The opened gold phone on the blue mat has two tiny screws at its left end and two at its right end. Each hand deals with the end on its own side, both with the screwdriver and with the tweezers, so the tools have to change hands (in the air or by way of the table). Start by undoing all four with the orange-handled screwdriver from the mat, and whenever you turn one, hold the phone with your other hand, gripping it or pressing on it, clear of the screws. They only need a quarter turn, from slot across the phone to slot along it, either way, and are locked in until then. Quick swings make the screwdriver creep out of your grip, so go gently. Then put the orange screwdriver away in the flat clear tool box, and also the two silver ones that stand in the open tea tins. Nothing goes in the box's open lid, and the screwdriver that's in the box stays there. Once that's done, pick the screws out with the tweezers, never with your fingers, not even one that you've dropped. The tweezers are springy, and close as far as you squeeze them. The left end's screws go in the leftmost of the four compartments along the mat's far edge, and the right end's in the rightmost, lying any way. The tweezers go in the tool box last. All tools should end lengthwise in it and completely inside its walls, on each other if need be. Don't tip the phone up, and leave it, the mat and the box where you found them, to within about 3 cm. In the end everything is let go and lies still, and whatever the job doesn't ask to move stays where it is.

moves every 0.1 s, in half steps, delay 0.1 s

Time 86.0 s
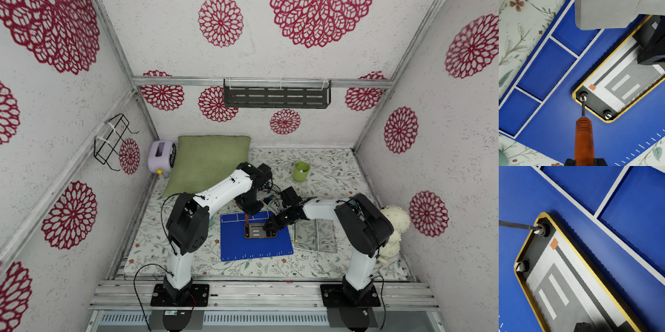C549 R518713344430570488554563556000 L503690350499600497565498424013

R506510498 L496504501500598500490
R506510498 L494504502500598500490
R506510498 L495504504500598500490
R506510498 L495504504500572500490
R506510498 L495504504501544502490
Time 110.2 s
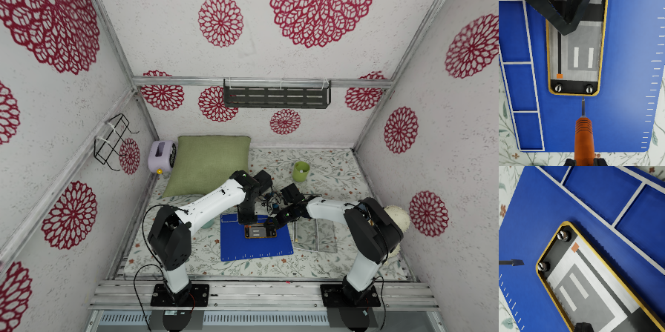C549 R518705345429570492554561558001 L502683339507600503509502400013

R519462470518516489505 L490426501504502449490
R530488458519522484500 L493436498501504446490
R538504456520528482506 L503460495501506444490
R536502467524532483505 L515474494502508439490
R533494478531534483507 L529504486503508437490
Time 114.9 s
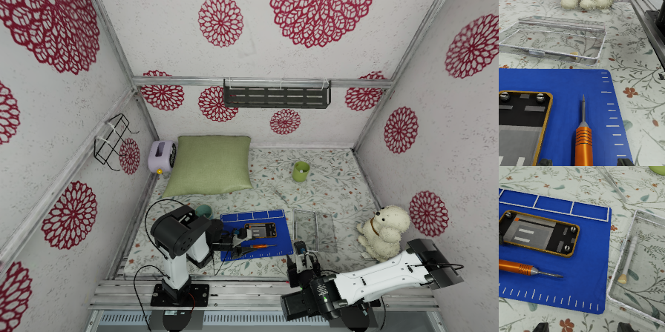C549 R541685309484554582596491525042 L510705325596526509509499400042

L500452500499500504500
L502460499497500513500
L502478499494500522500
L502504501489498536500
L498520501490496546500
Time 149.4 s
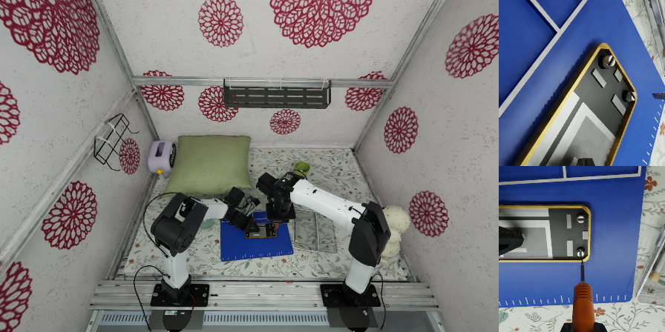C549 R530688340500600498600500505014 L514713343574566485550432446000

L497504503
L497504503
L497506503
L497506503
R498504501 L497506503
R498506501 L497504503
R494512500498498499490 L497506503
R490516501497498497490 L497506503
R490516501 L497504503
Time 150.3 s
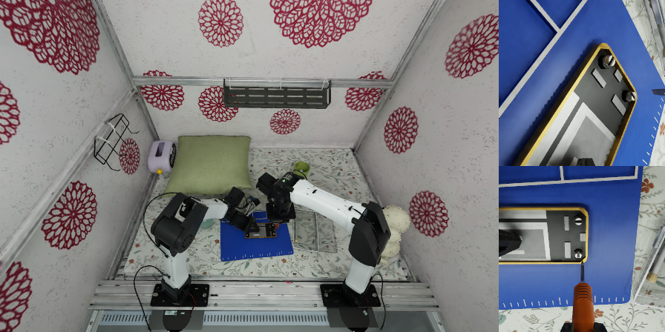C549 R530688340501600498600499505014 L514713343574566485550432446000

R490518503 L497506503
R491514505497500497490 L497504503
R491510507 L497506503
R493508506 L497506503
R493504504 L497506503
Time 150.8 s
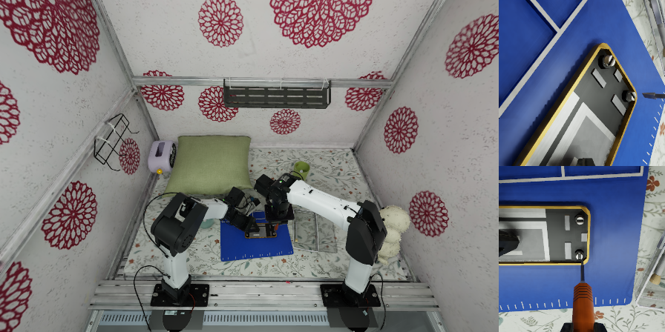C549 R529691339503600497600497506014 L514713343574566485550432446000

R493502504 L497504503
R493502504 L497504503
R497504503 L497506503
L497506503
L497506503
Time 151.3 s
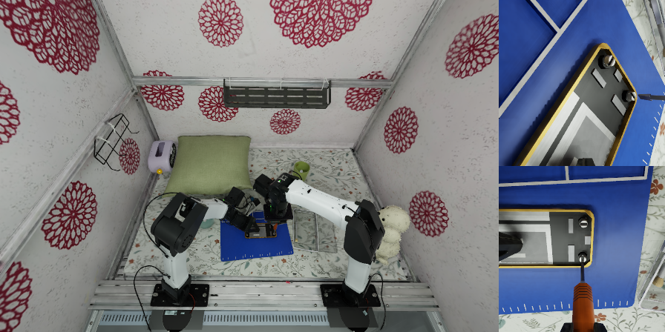C549 R529691340503600497600497506014 L514713343574566485550432446000

L497506503
L497506503
R502504499 L497506503
R502510499498500499490 L497506503
R502514499495500497490 L497506503
R502518499495500495490 L497506503
R502512499 L497504503
R502504499 L497504503
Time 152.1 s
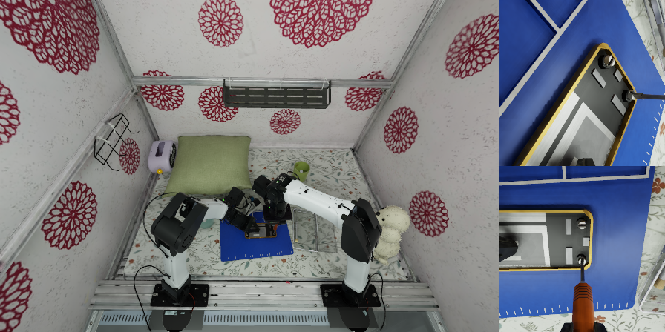C549 R529693340505600495600496506014 L514713343574566485550432446000

R502506499 L497506503
R502506499 L497506503
R502506499 L497506503
R502504499 L497504503
R502506499 L497506503
R502504499 L497506503
R499504498 L497506503
R499504498 L497506503
R499504498 L497506503
R503504503 L497504503
R502504508500502500490 L497504503
R502504506499470502490 L497506503
R501504504497440503490 L497506503
R501504504497414503490 L497504503
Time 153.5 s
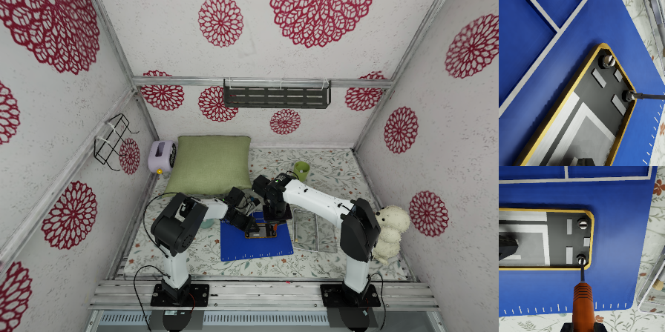C549 R529693340505600495599495512014 L514713343574566485550432446000

R501504504495400505490 L497506503
R501504504495392505490 L497506503
R501504504495388505490 L497506503
R501504504497388503490 L497506503
R501504504497386503490 L497506503
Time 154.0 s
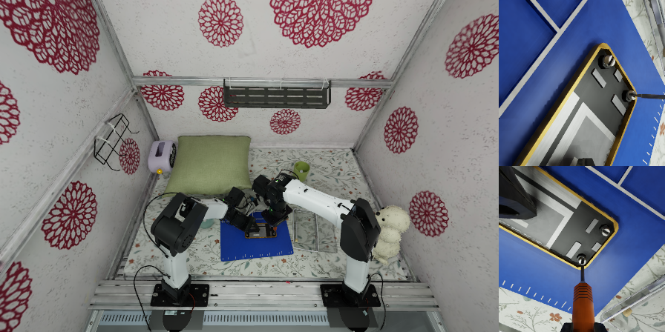C549 R528693340505600495576499565014 L514713343574566485550432446000

R504504505497386503490 L497506503
R504504505497386503490 L497506503
R504504505497386503490 L497506503
R504504505497384503490 L497506503
R504504505499416502490 L497506503
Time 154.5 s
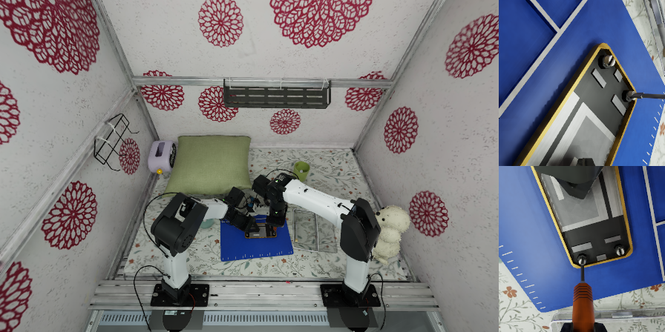C549 R528693340505600496519503598014 L514713343574566485550432446000

R504504505498446501490 L497504503
R504494505503472503490 L497506503
R502484506505486505490 L497504503
R502474506508492508490 L497494505504498501500
R502464506511496509490 L500482508508498498500
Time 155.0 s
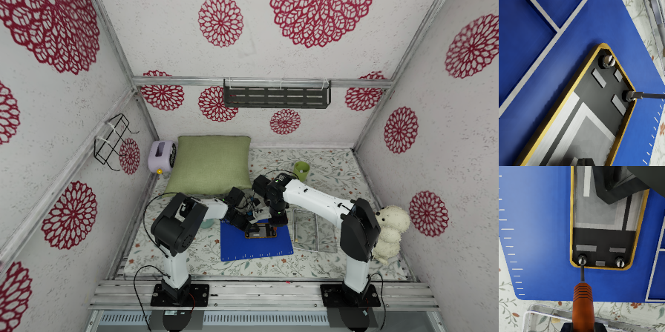C549 R528693339505600496491504599014 L514713343574566485550432446000

R502464506511496509490 L500478508510498497500
R502464506511498509490 L501472510510498497500
R502464506511498509490 L501468510512498497500
R501466504509498510490 L503464510511498495500
R501466504509498510490 L504464507510500493500
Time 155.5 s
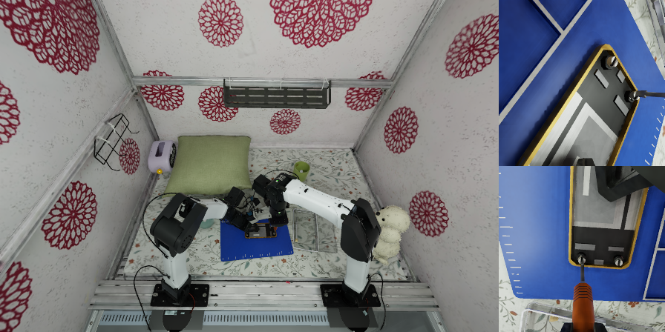C549 R528692340505600497490504599014 L513713344573567487552434446000

R501466504509498510490 L505464505508500492500
R501470504508500508490 L507464502506502492500
R501484502504500505490 L507464502506502492500
L509464502506502490500
R499506498 L509464502506502490500
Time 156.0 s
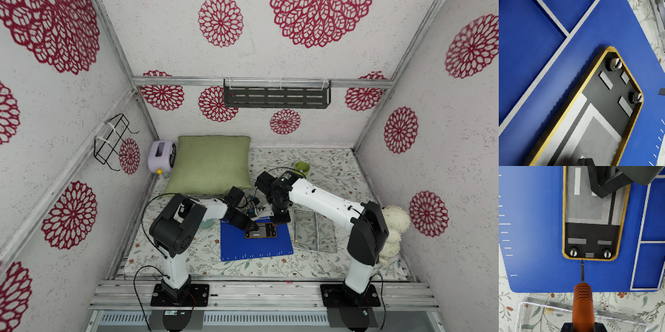C549 R529687341501600502489498599014 L513713344572569489553435445000

R499506498 L509466504506502490500
R499506498 L509474502504502491500
R499506498 L508486500500502494500
R499506498 L506492498
R499504498 L506494498
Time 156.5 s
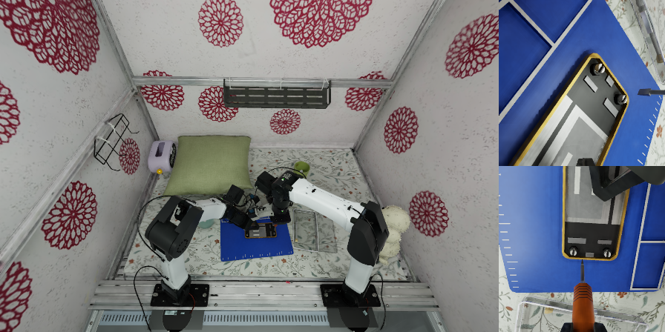C549 R529688341501600502489498599014 L513709345573567490551436443000

L504496501
L502498501
hold
hold
hold
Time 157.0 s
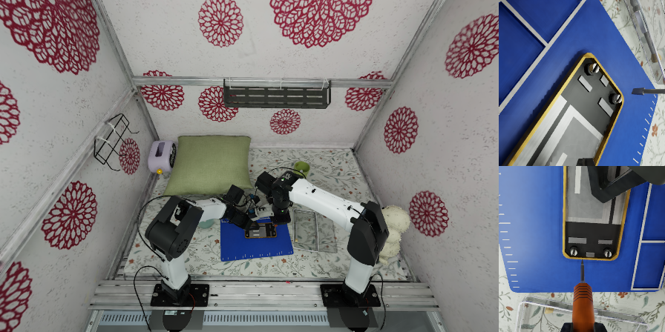C549 R529688341501600502489498599014 L514708344574566489550435443000

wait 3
R500496500500502500490 L501488502
R501488502502502501490 L501478502
R505476505507510504490 L491460505501494502500
R508468506513516509490 L480444503497488505500
R515464510523528514490 L457440504493476510500
R520460513531536521490 L438446509488464516500
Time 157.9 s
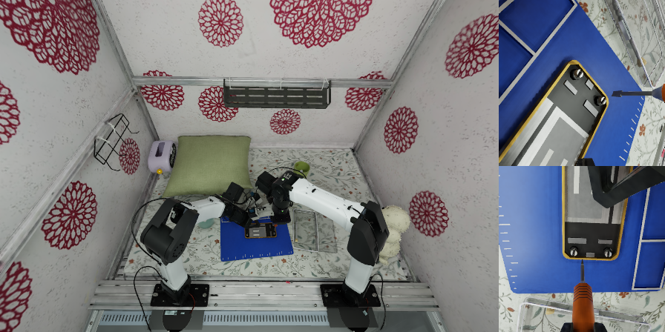C549 R529688341500600502492498600014 L514702345575565491550435443000

R522460519537542523490 L420460512481454522500
R518462526542544526490 L411470510476450525500
R515466531542546526490 L408478507474448526514
R514468536542548526490 L406478505475446528506
R513466538545548527490 L409478501475446528505
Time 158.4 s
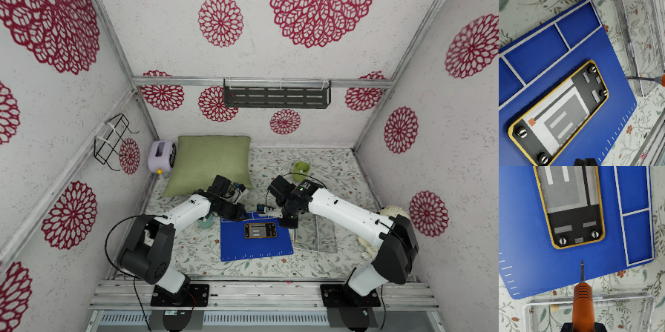C549 R535685340492598518515483597014 L500691348570571505567436462006

R513464538545548529490 L410476498476446527500
R513462538547548528490 L409480492474446526507
R511458540548548530490 L407482488474444526506
R511456540548548530490 L408484484475444528510
R510454537548548530490 L410484482475444528507
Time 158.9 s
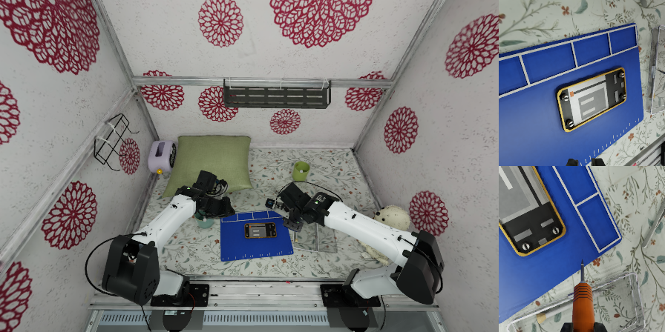C549 R540683343489591540541468585014 L485684349558579518581442492013

R510454537548548530490 L408484482475444528510
R512456534548550532490 L406484483475442528507
R516466529548550532490 L406484483475442528510
R519474522551550534490 L405484479474444526507
R522484513551550534490 L407484478476444525510
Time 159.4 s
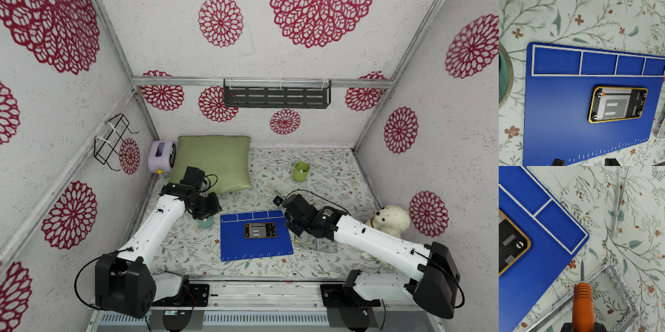C549 R544683345492580559563458565014 L471678349542587525585453524029

R523490508553552535490 L409488478476446525507
R525492508554554537490 L426502479477454523506
R525492508555554541490 L437514482481460520500
R525488508555554541490 L456524485484472517500
R522482506552550539490 L470526490487480514500
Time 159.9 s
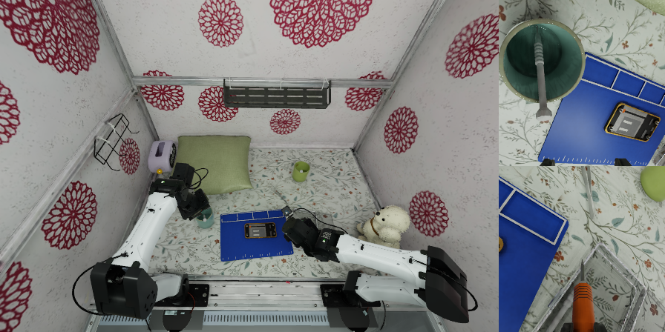C549 R550692341502566575580454539014 L459675348527593526579463549039

R517476510548544537490 L477528492489486511500
R517478510543538534490 L481526491490490509500
R517480508537532529490 L483526490490492509500
R514480504534528524490 L483526490490492509500
R510480506531526522490 L483524490490492509500
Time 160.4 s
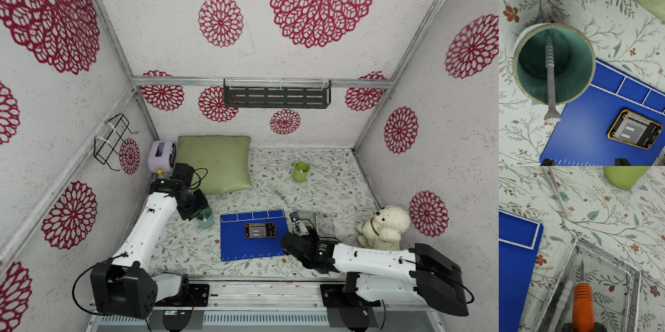C549 R554695340509554584590459516014 L458676348525593526578465552039

R510482506530522519490 L483524490490494509500
R511484503528522519490 L485524490490494509500
R513484501528520517490 L487522491491494507500
R509480504525516516490 L490516493493496506500
R509478504522514513490 L495506495
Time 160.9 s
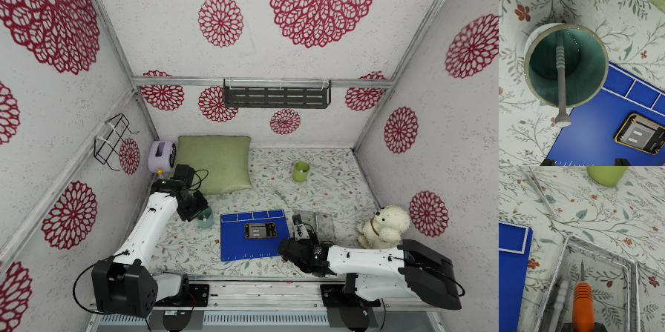C549 R555696339514548586593464505014 L456678347521595524577469555039

R506476507520510511490 L498502499
R502474506519508509490
R502476506519506507490
R502476506516506506490
R504478505514506504490
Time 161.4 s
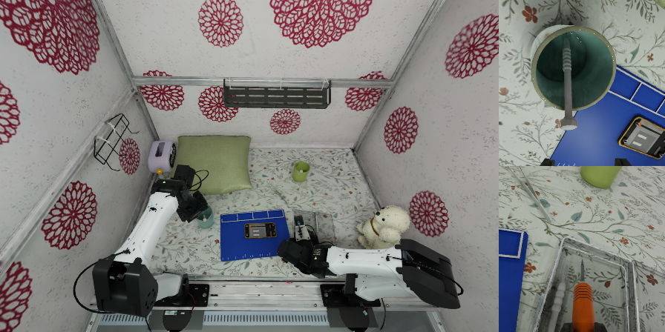C549 R556696339515545588594466501014 L455679347520595523577471556039

R503482503511504503490
R501486504507502504490
R501492502
R500496500
hold
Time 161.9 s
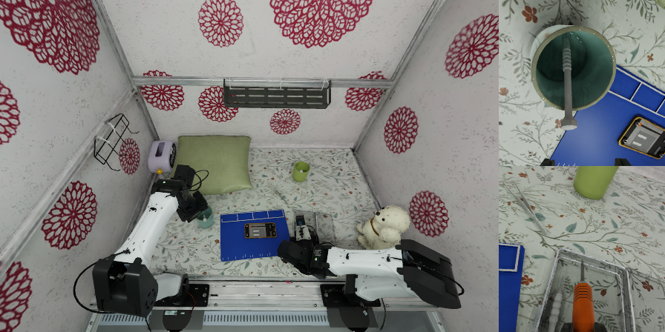C549 R556694340516541590595469497014 L455679347520595523577471556039

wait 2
R502508499 L500504500499502498500
R502516499 L502508499496502499500
R504532499 L504524499490506501500
R502546499 L504536499484508502500
R502558499499498498490 L504546499480512503500
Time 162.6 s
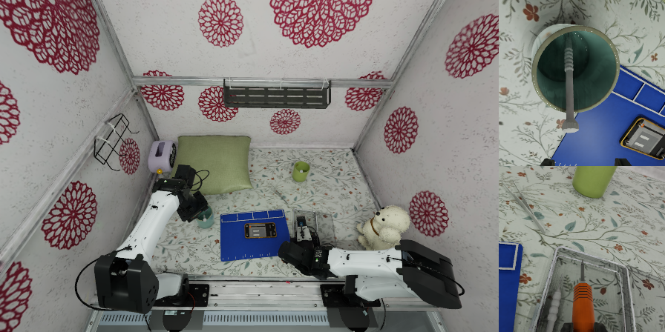C549 R557696339516540590595469497014 L455681347519596520578473557039

R500558500 L506552498478516504500
R494544502 L505550496480516503500
R488530503 L505548496480516503500
R487514504501496504490 L505536496486514502500
R490508503 L505528496490512501500
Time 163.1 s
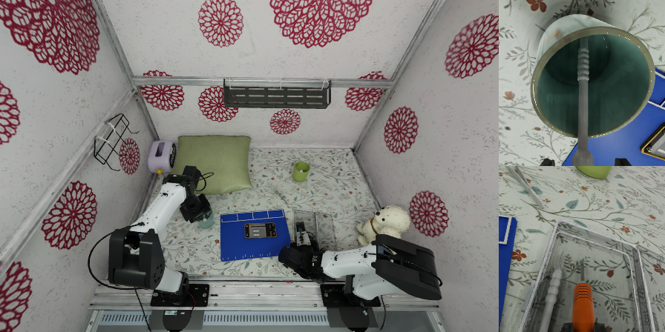C549 R558705339517541590595468497014 L456691347518598504581483556039

R494504502500496500516 L505514496496510499500
R496504501499498498516 L505506496498508499500
R496506501497498497514 L505504496500508500500
R498506501 L505504496500506500500
R498506501 L505504496
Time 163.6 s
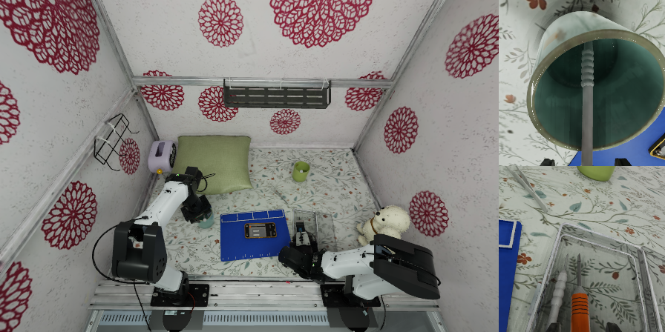C549 R558705339515540590595470497028 L456693347517599501583485554039

R498506501 L505502496
R498504501 L503504497
L503502497
R495494497 L501504498498502501461
R495488495 L501502498498500501461
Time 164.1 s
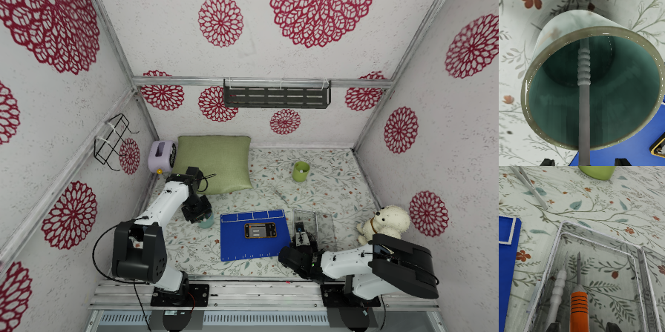C549 R558706339516540590595468498028 L456693347517599501584485552028

R495472489 L499502498498500501483
R493456483 L499502498498500501488
R497444482500500506500 L499502498498500501488
R503440482498504507500 L499502498498500501488
R515452496492508508500 L501490496
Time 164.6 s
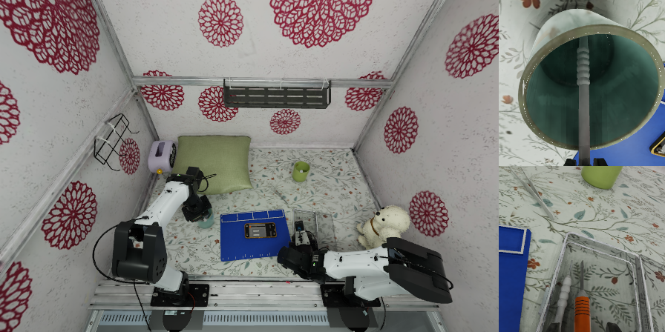C549 R555699338513541590595470499028 L456693347517598501584485552013

R521462509489510513500 L502478493500500500490
R525478524483512519500 L503450489504500499490
R525486537480512524500 L506420484
R509492526483504519500 L504422486506498498490
R499492525483500521500 L504410484510498497490
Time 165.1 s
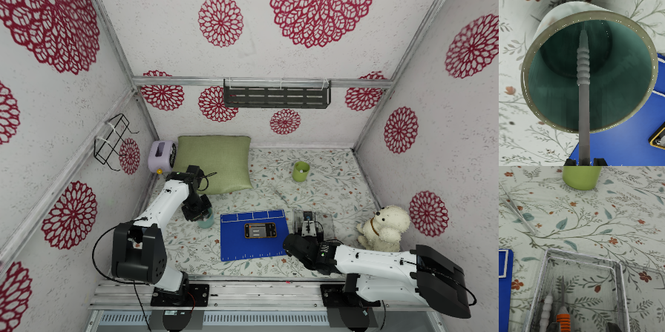C549 R561693342518548586597480491028 L457689347517599500585485551013

R493490527484500525500 L502406479510496497490
R492486531487502528500 L502408479508496498490
R494482539486504533500 L513400478512498499490
R493482541485504535500 L520402474510498499490
R490480532490500530500 L516424475508498500490
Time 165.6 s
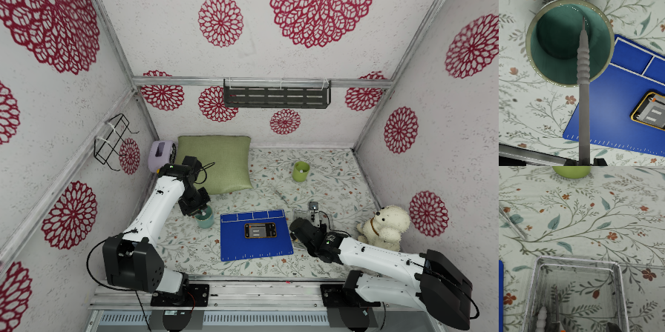C549 R564693348517558579599490487028 L459674345518598505585482549014

R489480534488500532505 L533448478511500501490
R492484538484500533505 L552468477513502503490
R495480543485504535500 L574486482516506506490
R493484541484502533500 L576496491521504507490
R490492530483500530500 L569506503522500506490
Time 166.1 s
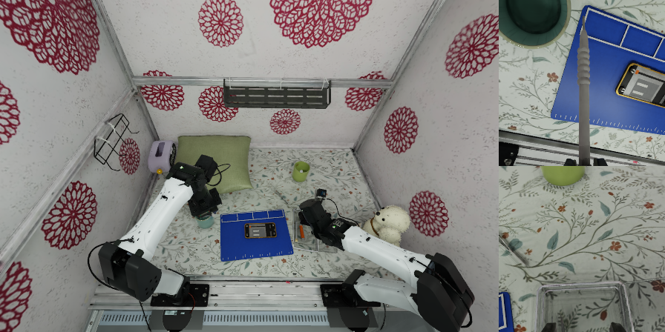C549 R566689356511567574598507479033 L471668340517598508590481539014

R491494527483500528500 L567512510522500506490
R493490529485502529500 L571514516524500504490
R493490529485502529500 L571516517524500504490
R496488530485504529500 L576520518522500504490
R494488531486504531500 L578518520524500504490
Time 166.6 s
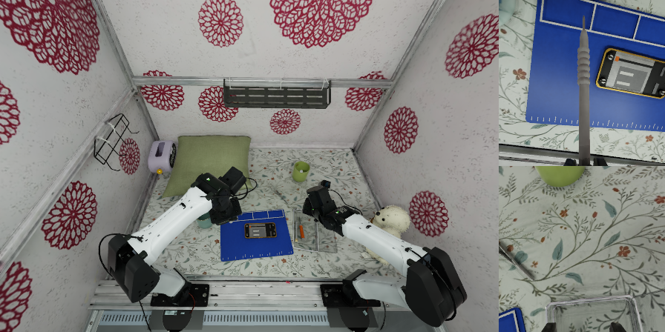C549 R568689363504574567595518474033 L487673336513598514595484528014

R494488531486506531500 L576516520524500504490
R495488528486506531500 L578516520524502504490
R496486530486506531500 L578514520526502503490
R495486528486506531500 L581510521525502501490
R496486530486506531500 L585504522527502499490
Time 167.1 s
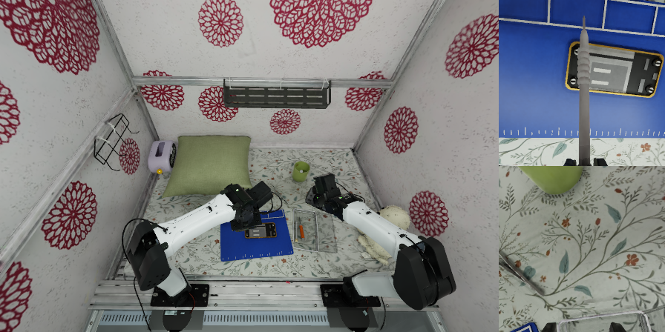C549 R570687370497580560590529467033 L502681335508598520598489518013

R495486528486506533500 L590498527528504496490
R495486528486506531500 L588496525528504496490
R497486528486508531505 L590496525526504497490
R496486530484508531505 L591498522526506497490
R497486528484508531500 L589498523526506497490
